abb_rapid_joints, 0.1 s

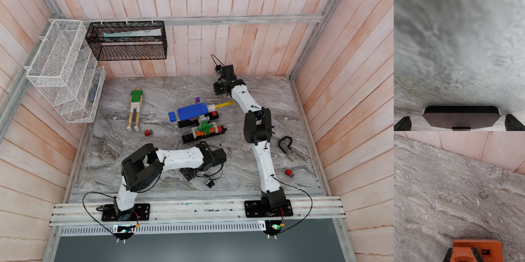R joints 13 152 137 -33 -4 -4, 646 -136 48, 63 22 -75, 33 -94 -1, 18. L joints -66 116 78 -58 -22 71, 195 20 16, 29 25 -93, -66 75 -1, 88. Camera -148 -5 966, 49 0 -87, -2 -100 -1
T_ROB_R: MoveAbsJ [13.2,151.9,137.3,-33.2,-3.9,-4.0], vmax, fine, tool0;
T_ROB_R: g_MoveTo 17.7;
T_ROB_L: MoveAbsJ [-65.7,115.7,78.0,-58.4,-21.7,71.3], vmax, fine, tool0;
T_ROB_L: g_MoveTo 88.0;

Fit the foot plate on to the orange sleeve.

T_ROB_R: MoveAbsJ [13.2,152.6,137.2,-33.4,-4.0,-3.9], vmax, fine, tool0;
T_ROB_R: g_MoveTo 0.0;
T_ROB_L: MoveAbsJ [-65.6,116.3,78.5,-59.3,-21.7,71.5], vmax, fine, tool0;
T_ROB_L: g_MoveTo 87.8;
